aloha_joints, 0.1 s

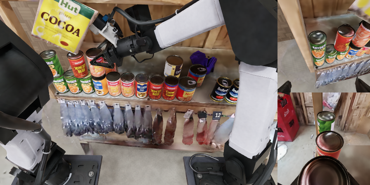R joints 37 109 69 10 -46 -24, 322 165 174, 4 94 -35, 100 -4 1, 54. L joints 70 68 54 -72 62 85, 203 355 222, 84 -26 -48, -29 -96 1, 85. Camera -129 12 494, 67 1 -74, 2 -100 0
[1.229, 1.191, 0.939, -1.256, 1.079, 1.486, 0.93, 0.646, 1.904, 1.197, 0.169, -0.804, -0.414, 0.59]

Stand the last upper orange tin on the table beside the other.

[1.229, 1.191, 0.939, -1.256, 1.079, 1.486, 0.94, 0.572, 1.827, 1.109, 0.259, -0.809, -0.354, 0.46]
